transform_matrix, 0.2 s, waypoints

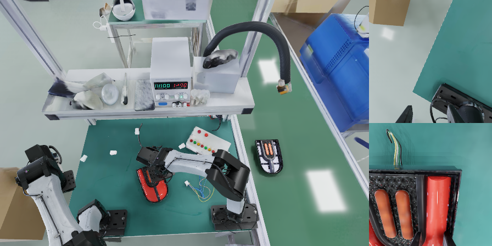R 165 39 57, 7 15 -99, 34 -93 -12, 24. L 92 392 180, 1 29 -96, 39 -88 -26, 39. Camera -111 -50 945, 53 -3 -85, -5 -100 1
right matrix: 0.937 0.344 0.069 0.165 0.331 -0.932 0.151 0.039 0.116 -0.119 -0.986 0.057; gripper: 0.024
left matrix: 0.923 0.385 0.005 0.092 0.368 -0.884 0.289 0.392 0.116 -0.265 -0.957 0.180; gripper: 0.039

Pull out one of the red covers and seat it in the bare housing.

right matrix: 0.936 0.346 0.065 0.165 0.332 -0.929 0.162 0.040 0.116 -0.130 -0.985 0.056; gripper: 0.021
left matrix: 0.910 0.404 0.089 0.107 0.356 -0.875 0.328 0.400 0.211 -0.267 -0.941 0.184; gripper: 0.040
